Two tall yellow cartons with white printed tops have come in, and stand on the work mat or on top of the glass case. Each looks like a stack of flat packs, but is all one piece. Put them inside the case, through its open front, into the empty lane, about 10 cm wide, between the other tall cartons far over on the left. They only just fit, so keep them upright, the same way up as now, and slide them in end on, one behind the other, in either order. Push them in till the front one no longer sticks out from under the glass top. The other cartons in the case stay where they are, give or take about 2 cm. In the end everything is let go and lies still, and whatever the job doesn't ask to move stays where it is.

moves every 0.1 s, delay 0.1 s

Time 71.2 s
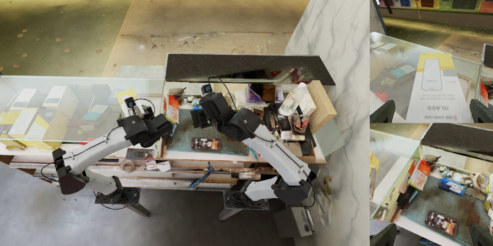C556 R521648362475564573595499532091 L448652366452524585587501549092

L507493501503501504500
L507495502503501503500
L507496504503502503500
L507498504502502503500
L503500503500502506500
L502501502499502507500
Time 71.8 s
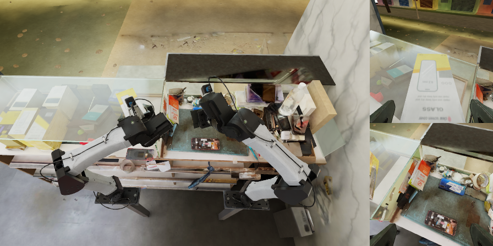C556 R521648362475564573595499532091 L449651367454523586588497548092

L503502501499502507500
L502502500499501506500
L503502501500500505500
L503501501500500505500
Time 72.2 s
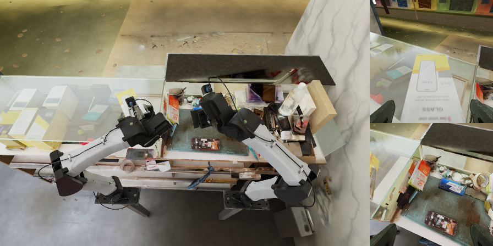C556 R521648362475564573595499532091 L449651367455523586588498547092

L503501501500500504500
L503501501500500504500
L504501501500500504500
L504501502501500504500
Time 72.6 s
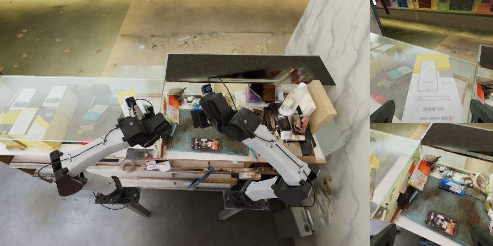C556 R521648362475564573595499532091 L449651367454523586588500547092

L505501502501500503500
L505501502501500503500
L504501502501500503500
L504501502501500503500
